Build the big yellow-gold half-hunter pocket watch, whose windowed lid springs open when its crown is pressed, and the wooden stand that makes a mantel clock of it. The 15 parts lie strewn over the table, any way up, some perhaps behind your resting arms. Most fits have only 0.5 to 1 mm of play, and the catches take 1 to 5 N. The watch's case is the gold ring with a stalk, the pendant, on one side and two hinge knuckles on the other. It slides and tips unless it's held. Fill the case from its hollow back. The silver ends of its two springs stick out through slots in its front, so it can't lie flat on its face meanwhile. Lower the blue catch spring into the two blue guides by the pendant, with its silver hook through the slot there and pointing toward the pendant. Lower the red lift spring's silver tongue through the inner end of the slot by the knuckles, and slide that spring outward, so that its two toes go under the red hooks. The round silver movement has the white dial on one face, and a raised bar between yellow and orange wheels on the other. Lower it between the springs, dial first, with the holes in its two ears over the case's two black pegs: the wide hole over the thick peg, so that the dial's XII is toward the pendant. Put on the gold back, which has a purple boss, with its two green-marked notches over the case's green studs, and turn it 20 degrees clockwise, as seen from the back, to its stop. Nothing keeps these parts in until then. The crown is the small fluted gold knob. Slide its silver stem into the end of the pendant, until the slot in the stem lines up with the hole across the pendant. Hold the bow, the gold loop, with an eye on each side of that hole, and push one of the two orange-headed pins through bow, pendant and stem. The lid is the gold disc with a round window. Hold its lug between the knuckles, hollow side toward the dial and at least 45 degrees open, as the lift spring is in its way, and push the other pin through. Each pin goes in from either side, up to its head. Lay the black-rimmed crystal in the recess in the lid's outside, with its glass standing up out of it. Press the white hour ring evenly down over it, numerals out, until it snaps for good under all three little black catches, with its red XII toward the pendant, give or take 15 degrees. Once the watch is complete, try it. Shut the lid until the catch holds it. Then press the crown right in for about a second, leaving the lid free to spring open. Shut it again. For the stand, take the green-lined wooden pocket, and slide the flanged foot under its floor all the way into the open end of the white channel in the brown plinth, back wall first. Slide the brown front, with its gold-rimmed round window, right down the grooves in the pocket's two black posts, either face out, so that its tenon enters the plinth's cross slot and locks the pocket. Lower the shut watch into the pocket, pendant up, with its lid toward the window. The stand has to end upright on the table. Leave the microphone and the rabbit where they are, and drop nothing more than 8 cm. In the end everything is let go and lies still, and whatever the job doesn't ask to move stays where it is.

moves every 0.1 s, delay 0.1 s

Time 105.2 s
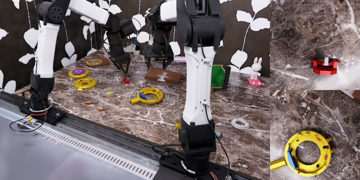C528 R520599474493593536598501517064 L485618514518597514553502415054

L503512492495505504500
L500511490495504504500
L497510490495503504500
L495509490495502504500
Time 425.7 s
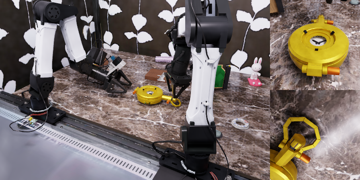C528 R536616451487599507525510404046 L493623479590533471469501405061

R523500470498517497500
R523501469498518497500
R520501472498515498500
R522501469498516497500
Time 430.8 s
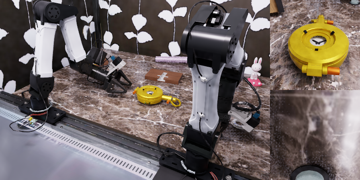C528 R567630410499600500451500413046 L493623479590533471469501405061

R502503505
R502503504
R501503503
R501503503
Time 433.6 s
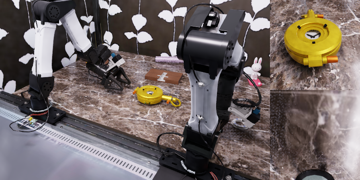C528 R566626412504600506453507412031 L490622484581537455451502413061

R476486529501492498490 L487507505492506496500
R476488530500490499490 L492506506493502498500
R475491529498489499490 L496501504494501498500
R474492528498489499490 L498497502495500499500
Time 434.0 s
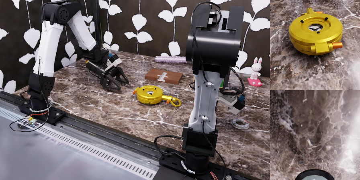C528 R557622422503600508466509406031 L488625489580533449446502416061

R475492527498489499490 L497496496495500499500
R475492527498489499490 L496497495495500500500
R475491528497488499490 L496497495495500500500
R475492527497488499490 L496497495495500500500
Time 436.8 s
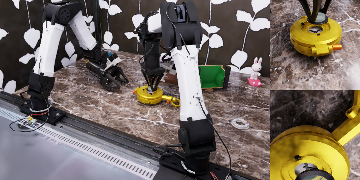C528 R516618469501600497534496406031 L487624489580530448445499416061

R495500504
R496500503
R496501502
R496501502
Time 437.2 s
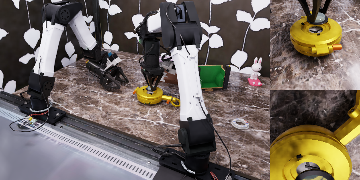C528 R516618469501600497535497406031 L487624489580530448445500416061

R498500502
R499500501
hold
hold
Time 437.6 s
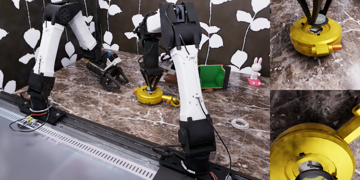C528 R515619470500600497535498406031 L487624489580530448445500416061

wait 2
R501502500499500499490
R501504500
R501505500498499499490
R501506500
R501505500
R502503499
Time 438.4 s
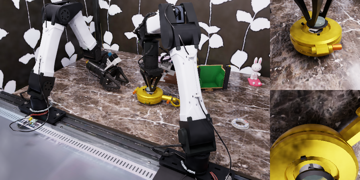C528 R515620470500600496536497407031 L487624489580530448445500416061

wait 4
R501502499499500498490
R501503499
R501504499
R501504500
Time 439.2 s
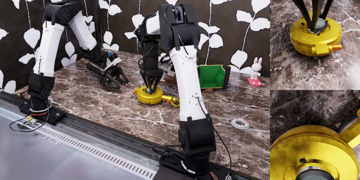C528 R515621470500600495536496407031 L487624489580530448445500416061

R501503500499500498490
R501504500
R501504500
R501503500499500498490
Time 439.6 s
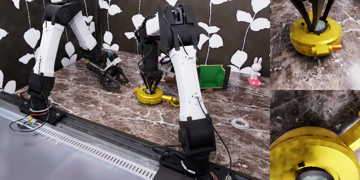C528 R515622470501600494536494407031 L487624489580530448445500416061

R501502501
R501502501
hold
R501502500
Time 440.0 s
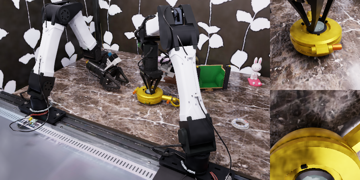C528 R515622471501600494536495407031 L487624489580530448445500416061

hold
R500502500
R500501500
hold
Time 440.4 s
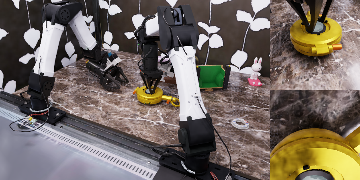C528 R515623471501600494536494407031 L487624489580530448445500416061

R500501501
R500502501
R500501501
R500502501
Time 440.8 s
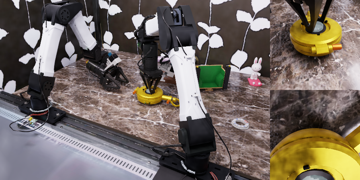C528 R515623471501600493536493407031 L487624489580530448445500416061

R500502501
R500502501
R500502501
R500502501
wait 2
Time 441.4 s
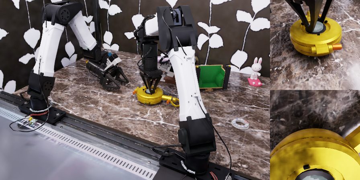C528 R515623471502600493536493407031 L487624489580530448445500416061

hold
hold
R500501501500500500514
R500501501500500500509
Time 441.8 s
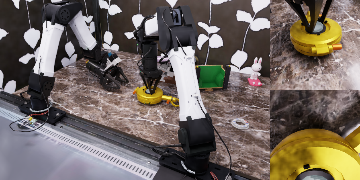C528 R515623471502600493537493407032 L487624489580530448445500416061

R500501501500500500506
hold
hold
hold
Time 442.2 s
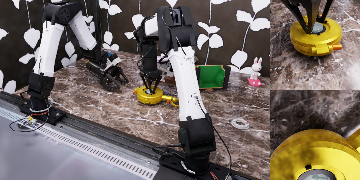C528 R515623472502600494537493407040 L487624489580530448445499416061

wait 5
R500499499
R500498499
R500495500501500500500
R500493500502500501500
R500489500503500501500
R500485500504500501500
R500476500504500501500
R500466501505500501500
R500466500505500501500
R500469499505500501500
R501473497503500501500
R501474496503500501500
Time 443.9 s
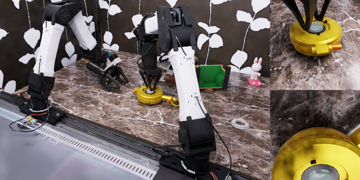C528 R515621473502600495537495407040 L487624489580530448445499416061

R500475497503500501500
R500476497504500501500
R500477498504500501500
R500483499503500501500
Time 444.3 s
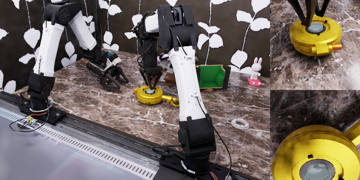C528 R515618472502600496537496407040 L487624489580530448445499416061

R500492499
hold
R500505499
R500505500
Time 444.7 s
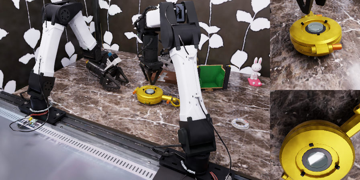C528 R515613472501600499537499407040 L487624489580530448445499416061

R500505500
R500505500
R500505500
R500505500
R500504500
R500504500
R500504500
R500504500
R500504500
R500504500
R500503500
hold
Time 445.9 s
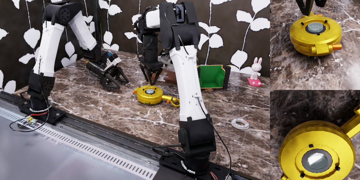C528 R515614472501600498537498407040 L487624489580530448445499416061

hold
hold
R509501499502493500500
R517502499504485501500
R528500492504482501500
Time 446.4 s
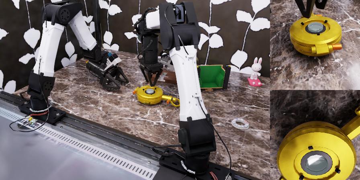C528 R515616471501600497539497408040 L487624489580530448445499416061

R537490490506482501500
R540480489508483502500
R539479489508483502528
R538483487507482501528
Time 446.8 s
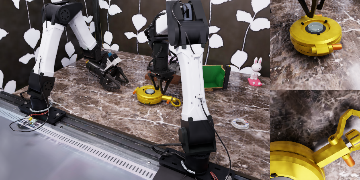C528 R526619464502600495552495415046 L487624489580530448445499416061

R536488485506482501515
R537490484505482500500
R538489484506482500500
R536488486506482500500
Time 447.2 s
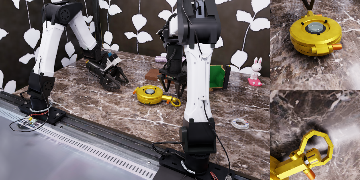C528 R538620457501600495564495423067 L487624489580530448445499416061

R537488485506482500500
R538489485506482500500
R537490485506482500500
R538491484505482500500
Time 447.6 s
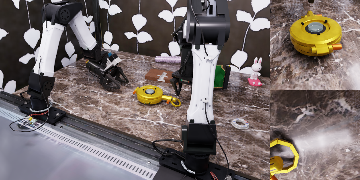C528 R550620450501600495574496432067 L487624489580530448445499416061

R538491484505481500500
R536491484505481500500
R537491483506481499500
R537491483506481499500
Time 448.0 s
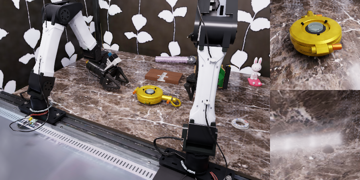C528 R562621443500600495582497443067 L487624489580530448445499416061

R536491484506481499500
R537492484505481499500
R537493483505481499500
R535492483505482499500
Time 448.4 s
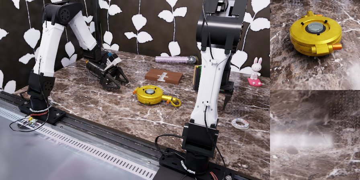C528 R573621436499600496589499455067 L487624489580530448445499416061

R534492484505485499500
R530491486505488498500
R527491488505491498500
R518491493504493498500
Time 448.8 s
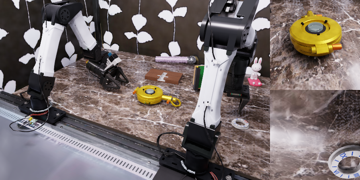C528 R584622429499600496593500464067 L487624489580530448445499416061

R515492495504494498500
R514492496504495498500
R515492495504496498500
R515492495503497498500
